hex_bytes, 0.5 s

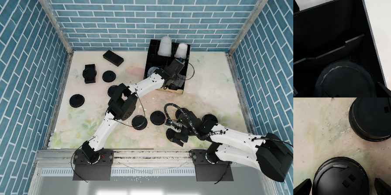R 164 914 269, -47 86 17, 33 -1 94, 94. L 185 842 595, 38 72 58, 84 0 -55, 89. Camera 936, 1 88 47, 100 -1 0

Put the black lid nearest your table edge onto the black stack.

8057F580280B8048051AF7EE7FE8008037EE806000
